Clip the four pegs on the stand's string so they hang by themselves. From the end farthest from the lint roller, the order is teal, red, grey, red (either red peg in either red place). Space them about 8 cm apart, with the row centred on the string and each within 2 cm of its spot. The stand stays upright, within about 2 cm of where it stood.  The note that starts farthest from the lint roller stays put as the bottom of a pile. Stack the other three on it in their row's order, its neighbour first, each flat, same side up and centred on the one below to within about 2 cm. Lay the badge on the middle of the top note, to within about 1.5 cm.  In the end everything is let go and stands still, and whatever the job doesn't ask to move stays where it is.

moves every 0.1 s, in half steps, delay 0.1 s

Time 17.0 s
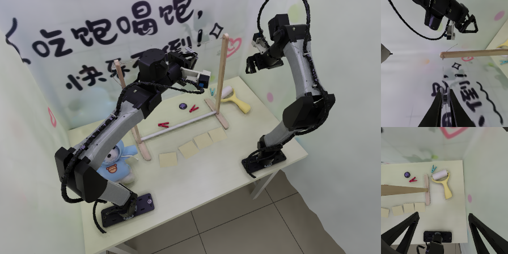C554 R571648430483589543593501536093 L507610400561501579500600499015

hold
hold
hold
hold
hold
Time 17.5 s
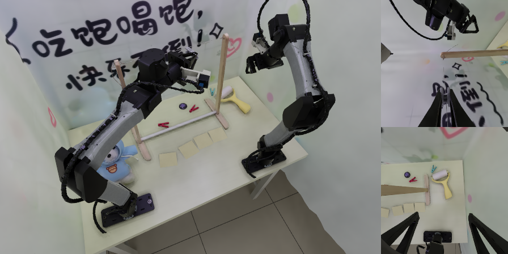C554 R571648430483589543593501536093 L507610400561501579500600499015

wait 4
L498504500
L496504503
L495504505
L493504505
L491504508
L491504508
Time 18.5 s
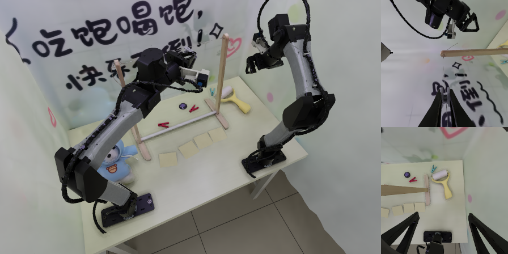C554 R571648430483589543593501536093 L505610401561501579500600499015

L494504509
L496504511
L496504513
L497502517
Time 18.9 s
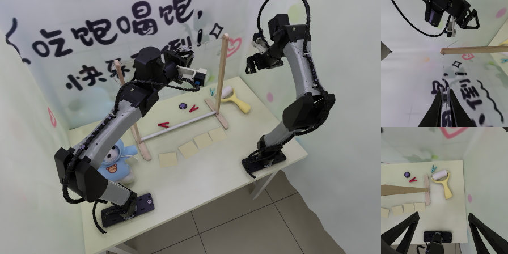C554 R571648430483589543593501536093 L503610402561501579500600499015

L500500512
L503496508
L505496503
L505496503
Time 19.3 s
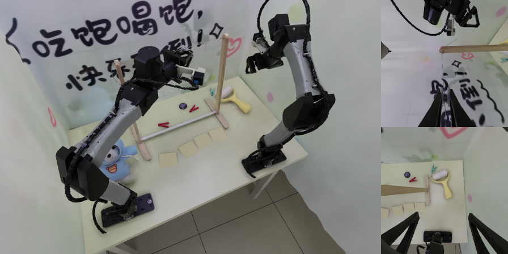C554 R571648430483589543593501536093 L503610403561501579500600499015

L503496504
L505496503
L502496502
hold
hold
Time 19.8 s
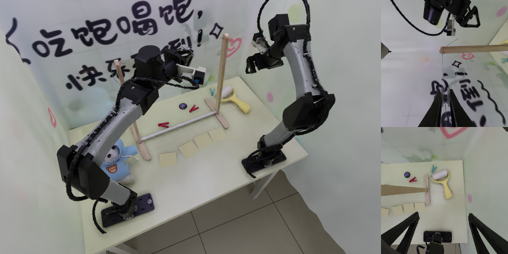C554 R571648430483589543593501536093 L503610404561501579500600499015

hold
hold
hold
hold
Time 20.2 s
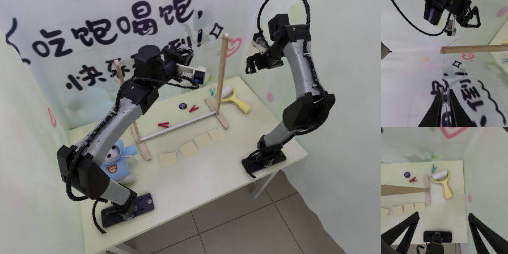C554 R571648430483589543593501536093 L503610404561501579500600499015

hold
hold
hold
L500500498500500500530
L500500498500500500530
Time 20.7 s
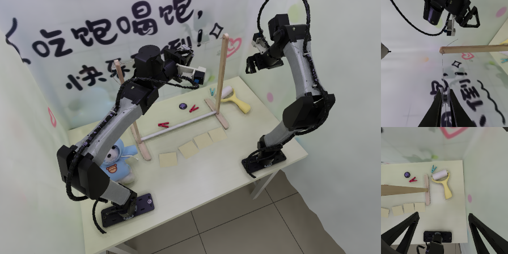C554 R571648430483589543593501536093 L503610404561501579500600498020

L500500498500500500518
hold
hold
hold
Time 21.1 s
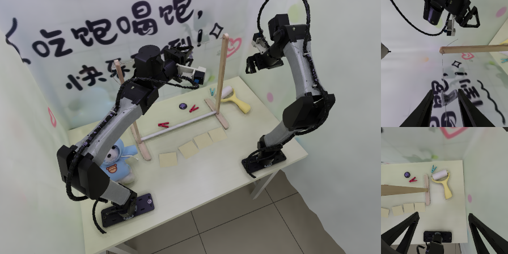C554 R571648430483589543593501536093 L503610404561501579500600498044

L499500482
L496500464
L483522450491496504500
L474546444481492508500
L466574468470486512500
L464600492460482517500
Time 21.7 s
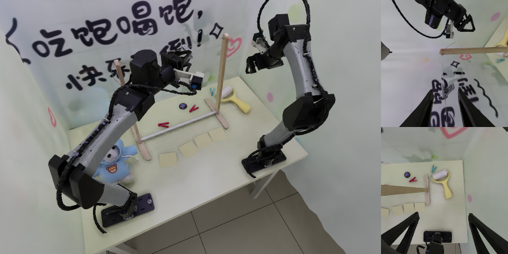C554 R571648430483589543593501536093 L501610396561504579500600496044

L471598509464482517500
L470610516458482518495
L469614518457480518495
L473598517464484515500
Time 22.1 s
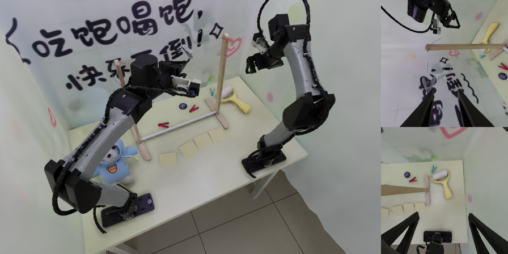C554 R571648430483589543593501536093 L497620395556520581494598480042

L471602519460482517500
L469604520458482518500
L475586517466484514500
L474586515466482514500
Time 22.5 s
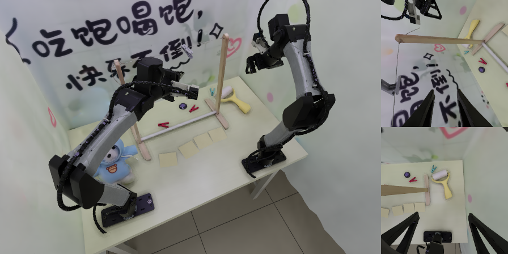C554 R571648430483589543593501536093 L494634397548539579489592462040

L474586513464482515500
L478570512470484514500
L478580514468484514500
L480588512464484517500
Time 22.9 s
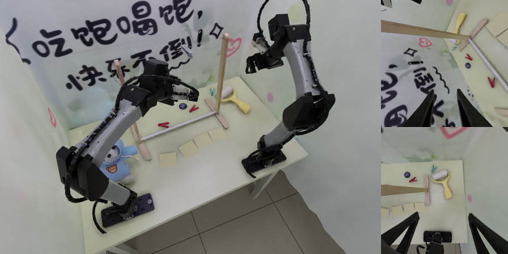C554 R571648430483589543593501536093 L492645399540554574486584447040

L482578511468486514500
L480586512466486514500
L477592510466484516500
L479582510470484516500
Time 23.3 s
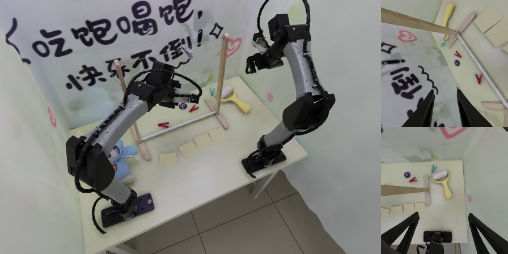C554 R571648430483589543593501536093 L490657400532567567485573434040

L478588512466484516500
L474590513464482517500
L475574511468484514500
L469582508464484517500
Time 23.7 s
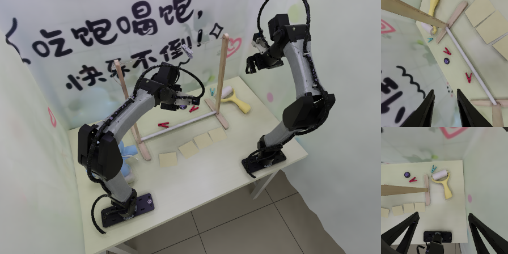C554 R571648430483589543593501536093 L488669403523579557485561422040

L465586506460482517500
L468570504468486516500
L460578503464484517500
L455582500458484518500
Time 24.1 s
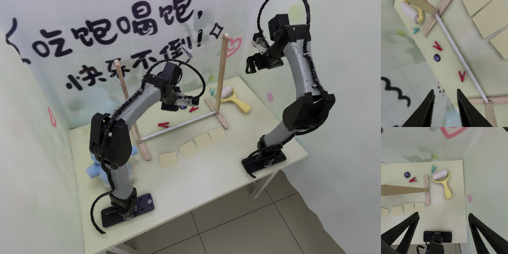C554 R571648430483589543593501536093 L485679405514588546488547413040

L448588507453480521500
L444598504447480522500
L444598492445482520500
L446588483449484519500
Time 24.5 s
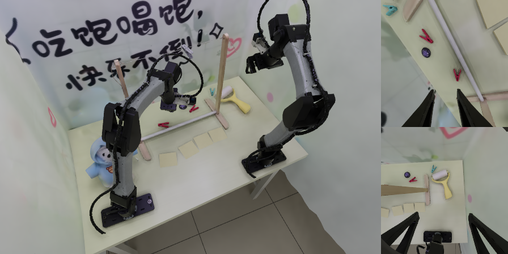C554 R571648430483589543593501536093 L480690410504596529494529405040

L453572476456486516500
L462560472464490513500
L469552473469494510500
L475546476475496509500
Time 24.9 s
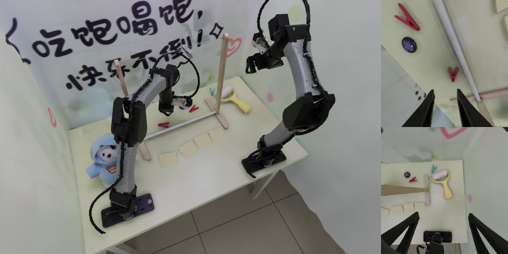C554 R571648430483589543593501536093 L475699411498599514500514401040

L478544480477498508500
L482540479479498506500
L482538481481498506500
L482536481481498506500
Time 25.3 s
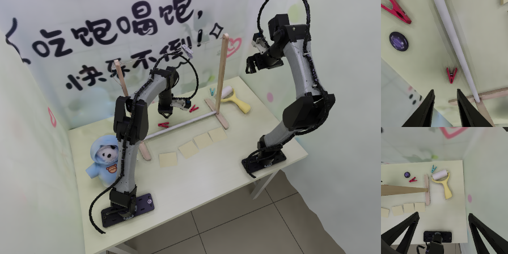C554 R571648430483589543593501536093 L473703411496600509501509400040

L482536481481498506500
L484534480481498506500
L486530478483498505500
L488524478485500505500
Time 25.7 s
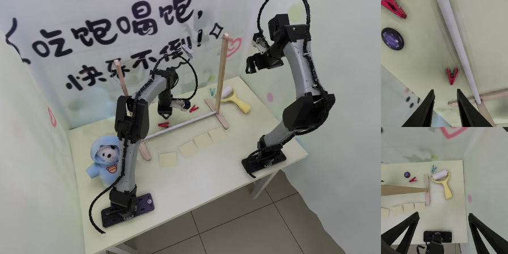C554 R571648430483589543593501536093 L472705411495600506503506400040

L490520477487500504500
L490520477487500504500
L490520477487500504500
L490520477487500504500
L490520477487500504500
L491518481488500502500
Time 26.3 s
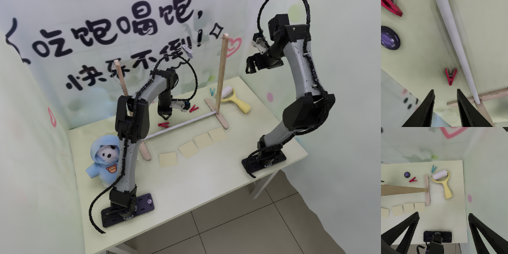C554 R571648430483589543593501536093 L472706410495600504503504400040

L494512487492500501500
L495506493
L499502494
L501502496
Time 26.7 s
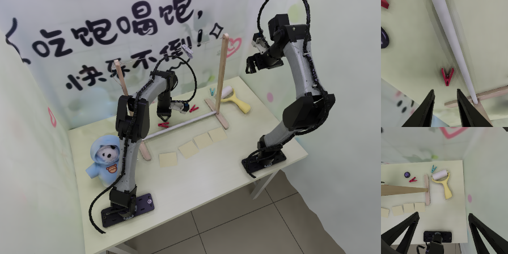C554 R571648430483589543593501536093 L470708409494600500503500400040

hold
hold
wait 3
L506518501
L510534498
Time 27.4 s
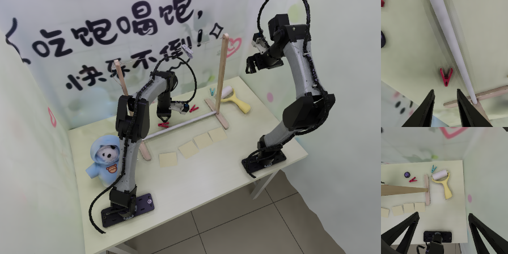C554 R571648430483589543593501536093 L470708408493600499503500400040

L512542500
L512536508
L511530514506500497500
L511526514506502497500
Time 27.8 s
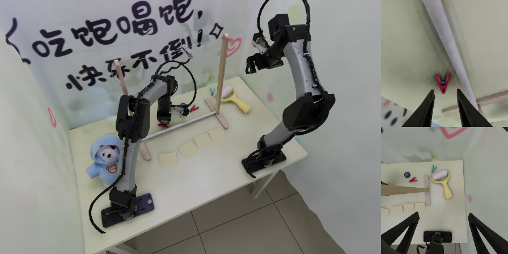C554 R571648430483589543593501536093 L470714407493600497503498400040

L510524510
L508522511
L508522511
L508516511
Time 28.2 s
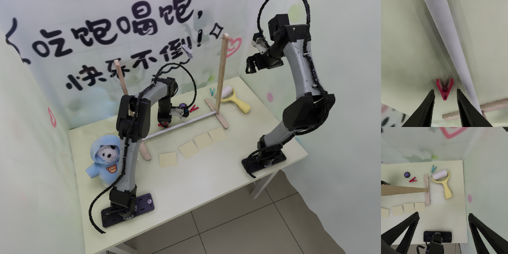C554 R571648430483589543593501536093 L470717407493600498503498400040

L508518511
L506518511
L506516509
L505512507
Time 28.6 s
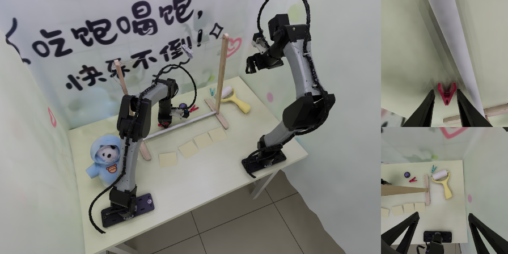C554 R571648430483589543593501536093 L470719408493600499503499400040

L507506505
L507504505
L505504505
L505504503
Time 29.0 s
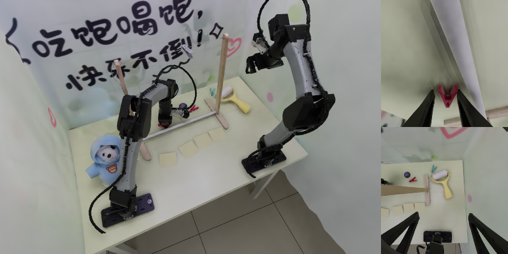C554 R571648430483589543593501536093 L471720408494600499503499400040

L504504501
L502502502
L502500500
hold
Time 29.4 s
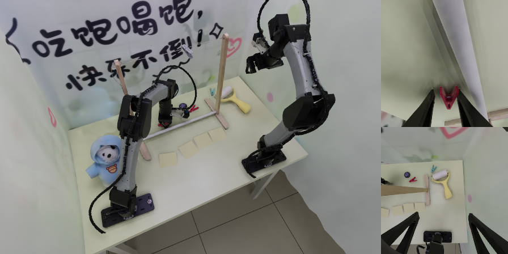C554 R571648430483589543593501536093 L471721409494600499503500400040

hold
hold
L502498500502500500470
L500498500502500500470
L500498500500500500485
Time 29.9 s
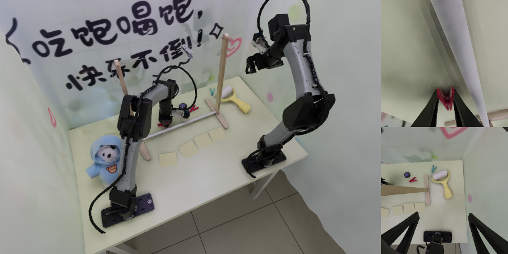C554 R571648430483589543593501536093 L471721409494600500503500400021

hold
L500498498500498500495
L500498498500498500495
L498486498500500500506
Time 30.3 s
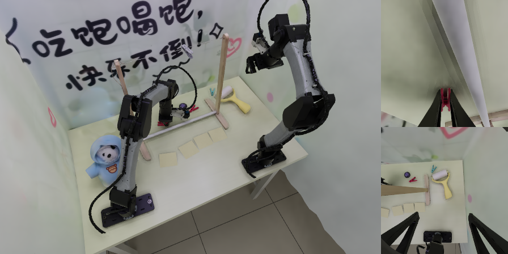C554 R571648430483589543593501536093 L471721409494600500503500400015

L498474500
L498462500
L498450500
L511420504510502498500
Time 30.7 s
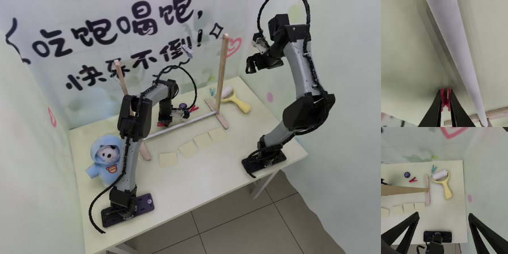C554 R571648430483589543593501536093 L471720408494600498503498400015

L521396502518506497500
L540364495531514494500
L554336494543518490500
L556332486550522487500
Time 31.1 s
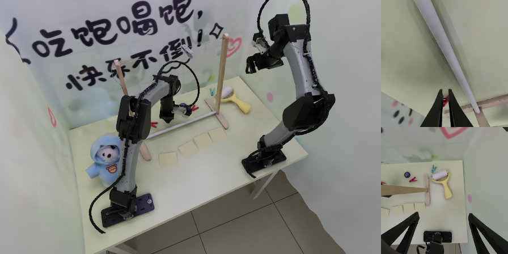C554 R571648430483589543593501536093 L475709407495600504499504400012

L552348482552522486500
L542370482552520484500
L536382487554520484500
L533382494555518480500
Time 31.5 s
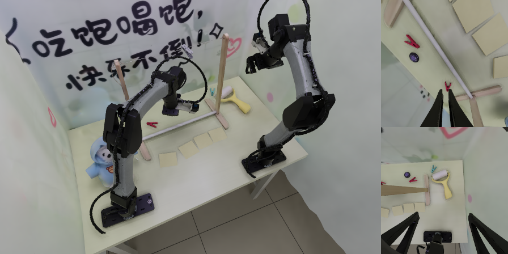C554 R571648430483589543593501536093 L484688400505597525487525404012

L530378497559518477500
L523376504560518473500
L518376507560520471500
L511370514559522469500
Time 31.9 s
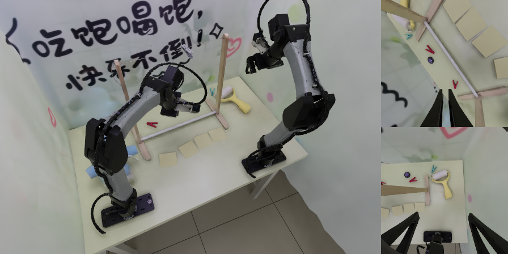C554 R571648430483589543593501536093 L487675395517588544481547414012

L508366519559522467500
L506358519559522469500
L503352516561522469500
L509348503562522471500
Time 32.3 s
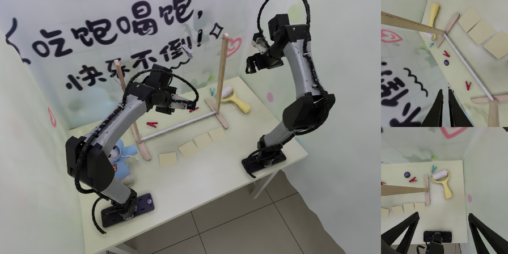C554 R571648430483589543593501536093 L487660395534573560480567429012

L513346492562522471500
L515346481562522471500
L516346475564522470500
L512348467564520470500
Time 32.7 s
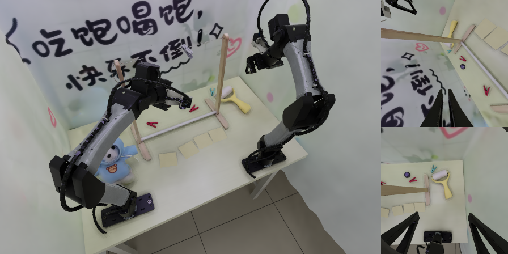C554 R571648430483589543593501536093 L489643392549552570482584449012

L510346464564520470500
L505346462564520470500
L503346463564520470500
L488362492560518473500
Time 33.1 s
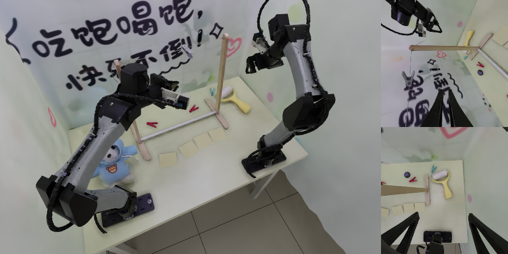C554 R571648430483589543593501536093 L491627385562529573489595472012

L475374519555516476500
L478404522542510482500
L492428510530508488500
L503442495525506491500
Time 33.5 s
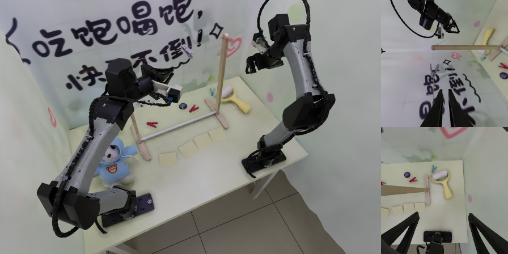C554 R571648430483589543593501536093 L488617388567510573497599489012

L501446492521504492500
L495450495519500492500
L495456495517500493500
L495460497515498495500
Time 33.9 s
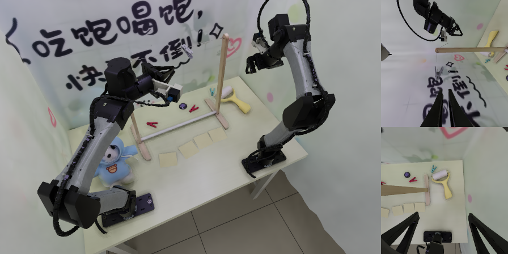C554 R571648430483589543593501536093 L489614388570506571498600493012

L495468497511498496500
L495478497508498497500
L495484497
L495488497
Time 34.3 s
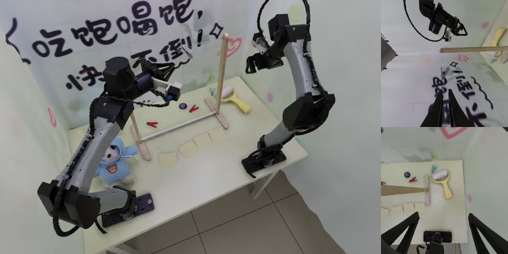C554 R571648430483589543593501536093 L489611388570501571500600498012

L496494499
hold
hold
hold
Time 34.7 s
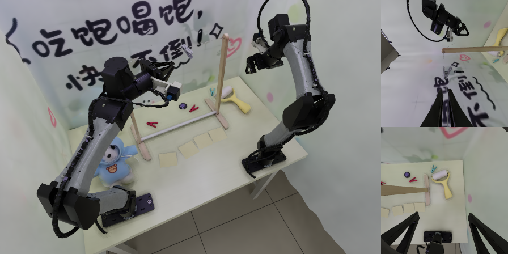C554 R571648430483589543593501536093 L489609387570500571500600500012

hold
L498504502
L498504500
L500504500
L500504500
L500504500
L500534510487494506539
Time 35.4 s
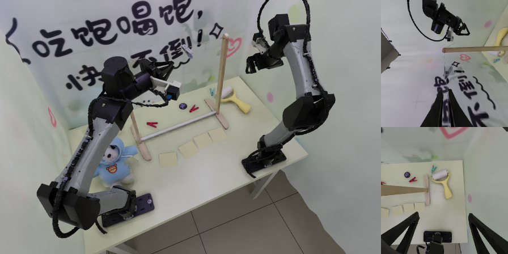C554 R571648430483589543593501536093 L488609387570500572501600500012

L501564518476490513539
L502564520476490513522
L496580525471486518500
L493590530469484522500
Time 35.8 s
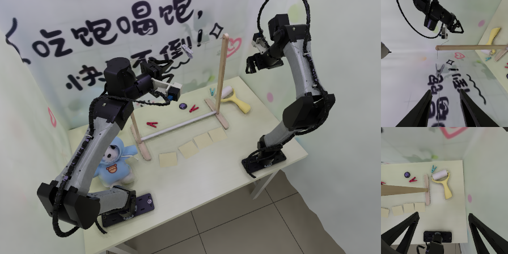C554 R571648430483589543593501536093 L487615389567508574498600491050

L492582526473486521500
L490588524470486524500
L488594523468486524500
L491582518471488521500
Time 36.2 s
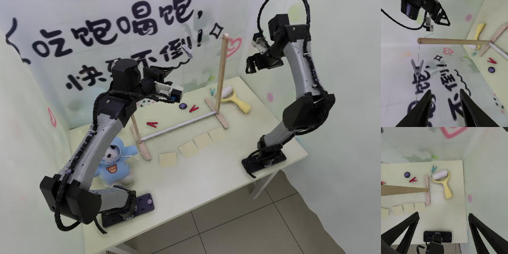C554 R571648430483589543593501536093 L485626392559525577491597476050

L491590518470488524500
L491596516468486524500
L492584514471490521500
L492590512470488524500
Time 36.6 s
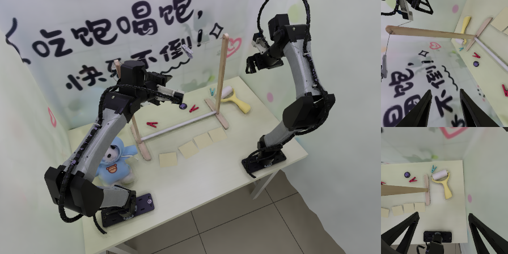C554 R571648430483589543593501536093 L483638395550542576484590460050

L492594512468488524500
L496584509471490521500
L494590509469488522500
L492594510468488524500
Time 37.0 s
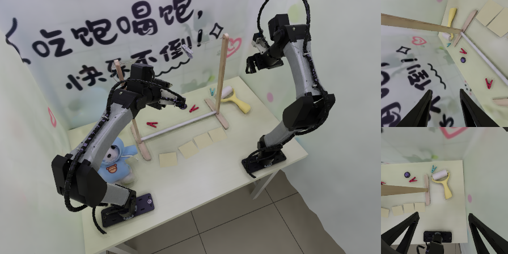C554 R571648430483589543593501536093 L482651397541557571478582446050

L496582509471490521500
L492588510467488522500
L490592510466486524500
L491578508471488521500
